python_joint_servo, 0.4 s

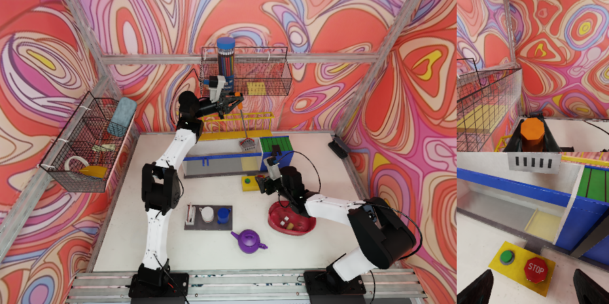R joints 29 91 39 24 0 1, 385 -95 125, 78 42 -47, 47 -88 -1, 80. L joints -15 129 122 37 63 -22, 516 18 430, 16 -96 22, -98 -18 -7, 17. Camera -118 65 891, 64 -1 -77, -1 -100 0
right.servo_j([0.502, 1.588, 0.687, 0.417, -0.004, 0.020])
right.gripper.move(0.080)
left.servo_j([-0.257, 2.258, 2.127, 0.652, 1.106, -0.391])
left.gripper.move(0.017)

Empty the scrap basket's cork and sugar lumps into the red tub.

right.servo_j([0.512, 1.590, 0.697, 0.412, 0.074, 0.050])
left.servo_j([-0.301, 2.344, 2.169, 0.488, 1.189, -0.177])
left.gripper.move(0.000)
